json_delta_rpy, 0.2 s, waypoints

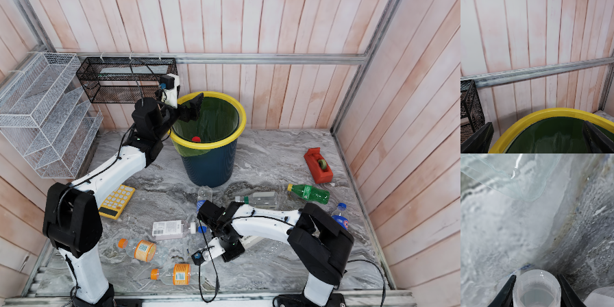R 157 -48 29, -6 10 -99, 87 48 0, 39. L 547 64 379, 87 -48 11, -49 -87 0, 90. Camera -119 -50 874, 64 -2 -77, -2 -100 1

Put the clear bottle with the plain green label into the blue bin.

{"right": {"position": {"x": 1.4, "y": -0.3, "z": 18.7}, "rotation": {"roll": 0.3, "pitch": 0.4, "yaw": -0.5}, "grip": 0.11}, "left": {"position": {"x": -12.4, "y": 6.9, "z": -1.7}, "rotation": {"roll": 0.5, "pitch": 0.4, "yaw": 0.0}, "grip": 1.00}}
